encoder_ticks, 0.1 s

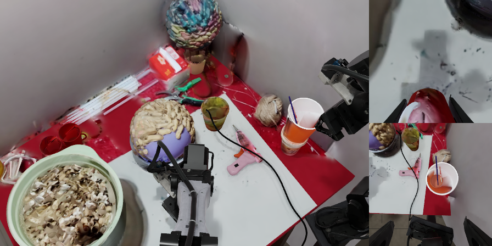R joints 23 55 83 -89 3 5, 162 -171 301, 47 15 -87, 30 -95 0, 91. L joints -25 66 30 -45 -11 -46, 182 181 44, 24 10 -97, 38 -92 0, 51. Camera -227 327 1138, 49 -19 -85, -36 -93 0
2306,2670,2989,1033,2083,2103,91,1762,2794,2392,1538,1924,1519,51

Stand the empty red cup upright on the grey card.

2306,2670,2989,1033,2083,2103,92,1796,2859,2455,1482,2002,1435,47
